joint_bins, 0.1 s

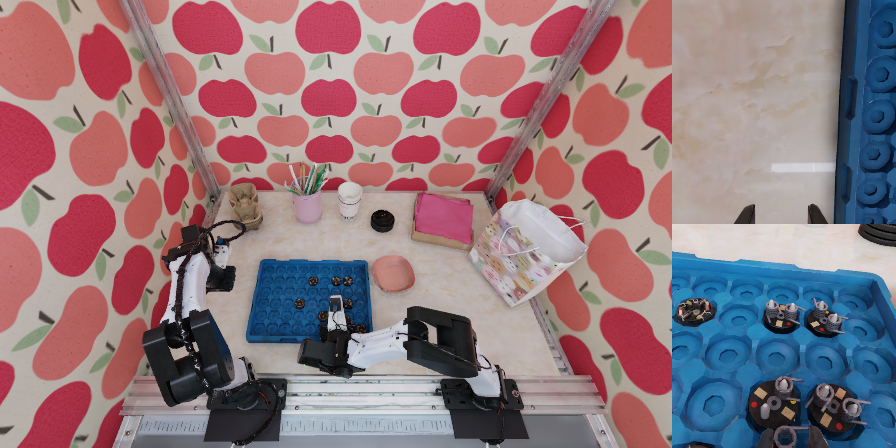R joints 81 124 69 -18 65 66, 215 67 31, 91 -2 -41, 1 -100 9, 16. L joints 23 80 59 -58 6 22, 258 395 113, 24 0 -97, -2 -100 0, 26. Camera -128 80 875, 63 0 -78, 0 -100 0

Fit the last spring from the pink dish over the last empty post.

128 128 128 129 128 128 28 128 128 128 128 128 128 72
